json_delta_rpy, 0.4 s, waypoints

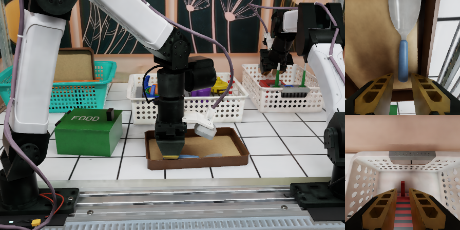R 649 -342 71, 61 0 -79, 1 -100 0, 22. L 157 23 19, 0 -1 -100, -100 6 0, 29. Camera -572 51 403, 93 -4 -37, -4 -100 0

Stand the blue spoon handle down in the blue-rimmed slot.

{"right": {"position": {"x": -10.7, "y": -3.3, "z": 32.4}, "rotation": {"roll": 0.0, "pitch": 0.3, "yaw": -0.5}, "grip": 0.24}, "left": {"position": {"x": 0.5, "y": -0.2, "z": -0.5}, "rotation": {"roll": 0.0, "pitch": 0.0, "yaw": -0.1}}}
